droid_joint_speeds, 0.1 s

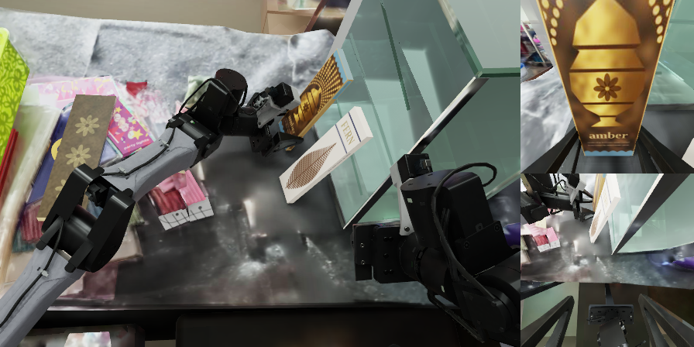R joints 24 54 78 -86 14 18, 178 -272 268, 51 -3 -86, 4 -100 6, 91. L joints -38 167 144 4 41 14, 492 -219 49, 14 -95 -27, -99 -14 -1, 68. Camera -11 3 830, 44 -17 -88, -6 -99 15

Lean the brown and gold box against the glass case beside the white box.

[0.00, 0.00, -0.01, 0.01, -0.01, -0.01, 0.00, 0.00, 0.01, 0.00, 0.03, 0.00, 0.00, 0.49]
